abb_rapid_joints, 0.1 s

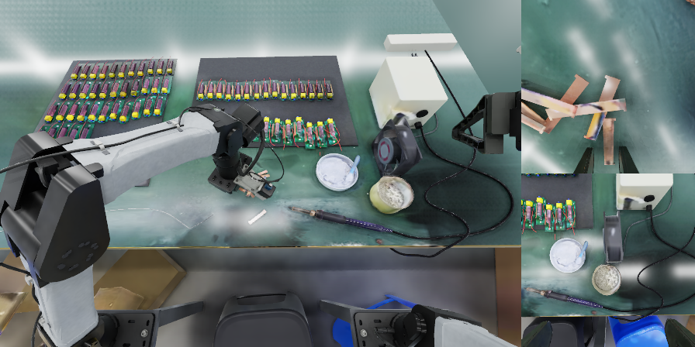R joints -12 78 99 -84 -6 -10, 279 -352 304, 47 0 -89, 0 -100 0, 92. L joints -38 127 96 -60 0 81, 332 53 14, 0 0 -100, -87 48 0, 22. Camera 85 -27 573, 44 2 -90, 0 -100 -2
T_ROB_R: MoveAbsJ [-11.8,77.9,98.6,-83.6,-5.6,-10.2], vmax, fine, tool0;
T_ROB_R: g_MoveTo 92.2;
T_ROB_L: MoveAbsJ [-37.8,127.0,96.4,-59.7,0.0,81.2], vmax, fine, tool0;
T_ROB_L: g_MoveTo 21.6;

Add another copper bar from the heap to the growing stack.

T_ROB_L: MoveAbsJ [-37.8,127.3,96.3,-59.4,0.0,81.3], vmax, fine, tool0;
T_ROB_L: g_MoveTo 18.8;
